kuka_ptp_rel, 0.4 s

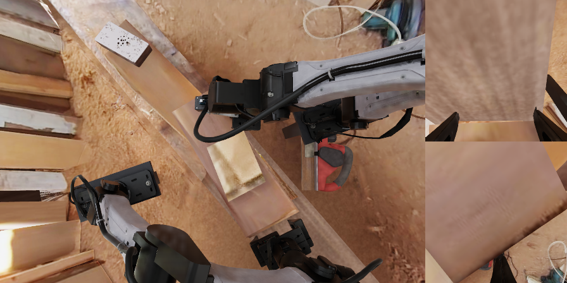R joints 71 84 44 -37 1 2, 94 -50 42, 9 22 -97, 93 -37 0, 0. L joints -124 132 105 -71 -6 48, -216 -41 30, 16 4 -99, -13 99 1, 84. Camera 3 13 717, 6 2 -100, -33 -94 -4

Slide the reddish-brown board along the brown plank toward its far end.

L: PTP_REL {A1 0.03, A2 0.11, A3 0.19, A4 -0.02, A5 0.01, A6 0.07}
L: GRIP(83.4)
